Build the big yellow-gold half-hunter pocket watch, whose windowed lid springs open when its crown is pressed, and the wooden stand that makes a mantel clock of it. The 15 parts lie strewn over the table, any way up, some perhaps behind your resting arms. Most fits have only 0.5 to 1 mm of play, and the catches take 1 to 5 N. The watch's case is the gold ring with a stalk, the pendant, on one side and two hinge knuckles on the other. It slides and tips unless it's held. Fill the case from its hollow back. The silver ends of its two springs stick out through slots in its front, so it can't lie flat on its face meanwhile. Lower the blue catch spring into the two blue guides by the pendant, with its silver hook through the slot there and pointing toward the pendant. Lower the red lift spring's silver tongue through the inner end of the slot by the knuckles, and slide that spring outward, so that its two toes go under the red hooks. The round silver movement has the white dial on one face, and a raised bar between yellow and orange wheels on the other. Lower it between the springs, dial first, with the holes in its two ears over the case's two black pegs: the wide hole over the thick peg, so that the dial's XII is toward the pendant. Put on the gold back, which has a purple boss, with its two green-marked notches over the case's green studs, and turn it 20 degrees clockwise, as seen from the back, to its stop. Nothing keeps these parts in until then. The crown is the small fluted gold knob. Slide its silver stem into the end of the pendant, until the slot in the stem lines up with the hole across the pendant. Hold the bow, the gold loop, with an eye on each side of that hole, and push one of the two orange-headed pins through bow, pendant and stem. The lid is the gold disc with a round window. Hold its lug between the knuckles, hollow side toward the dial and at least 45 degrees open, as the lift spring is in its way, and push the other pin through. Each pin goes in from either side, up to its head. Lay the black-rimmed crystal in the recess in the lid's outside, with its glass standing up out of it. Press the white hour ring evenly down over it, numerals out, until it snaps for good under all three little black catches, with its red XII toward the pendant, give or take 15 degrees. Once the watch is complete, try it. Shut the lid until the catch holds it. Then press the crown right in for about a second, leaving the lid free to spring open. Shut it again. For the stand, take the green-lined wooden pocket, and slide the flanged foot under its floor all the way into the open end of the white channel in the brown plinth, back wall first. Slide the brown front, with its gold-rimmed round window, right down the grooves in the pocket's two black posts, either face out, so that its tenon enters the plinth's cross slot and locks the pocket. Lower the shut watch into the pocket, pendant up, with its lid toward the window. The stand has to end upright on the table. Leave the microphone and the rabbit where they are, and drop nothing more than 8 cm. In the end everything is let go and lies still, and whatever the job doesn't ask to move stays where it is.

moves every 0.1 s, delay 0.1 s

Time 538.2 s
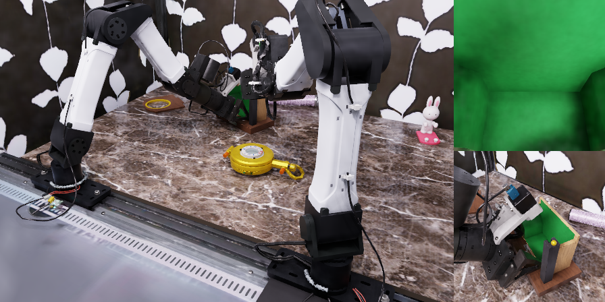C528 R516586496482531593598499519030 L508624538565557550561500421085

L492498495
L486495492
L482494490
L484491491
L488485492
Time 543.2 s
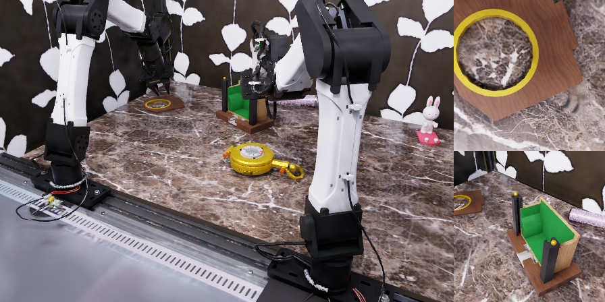C528 R516586496482531593598499519030 L447616560509593537599486510027

L466514494480481508500
L472513495483485507500
L478512496486488506500
L481509505489489505500
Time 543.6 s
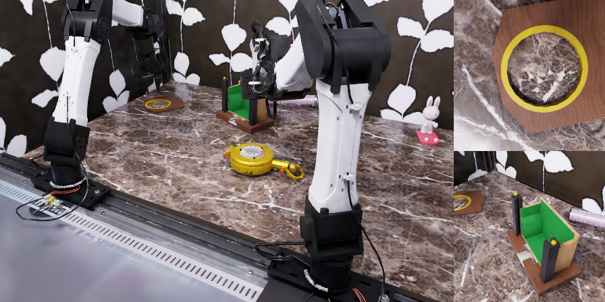C528 R516586496482531593598499519030 L439616565501597526596491528027

L481510501491491505500
L482511498491491505500
L484512497491492505500
L486511500492493505500
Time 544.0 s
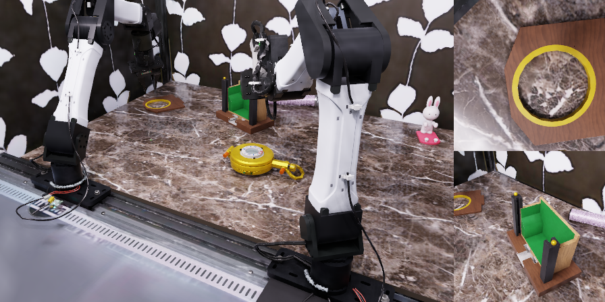C528 R516586496482531593598499519030 L436615568499597523593492535027

L486512500492493505500
L485512498492493505500
L485511498492493505500
L485511498492494505500
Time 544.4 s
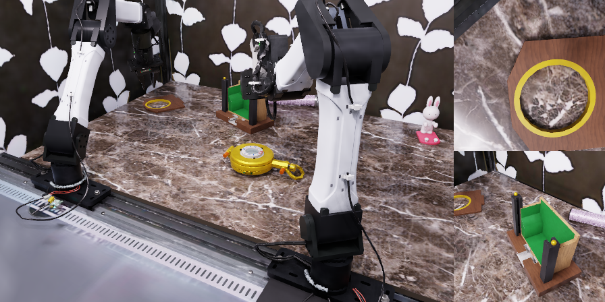C528 R516586496482531593598499519030 L434615571498597522592493538027

L487511497492494505500
L488513494493495505500
L490514491493496505500
L491514490493496505500
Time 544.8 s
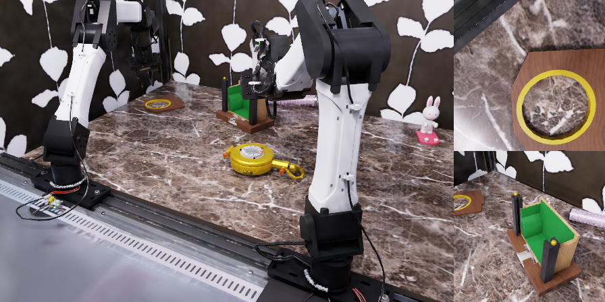C528 R516586496482531593598499519030 L433614573497598522591493541027

L491514490493497504500
L491514490493497504500
L492513491494497504500
L494510494495498503500
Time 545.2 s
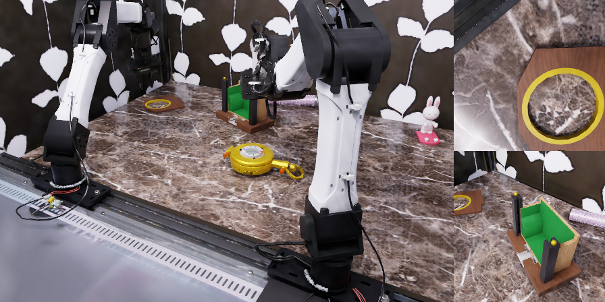C528 R516586496482531593598499519030 L432616572495598519591496542027

L496504497497499502500
hold
L500496502
L501496502
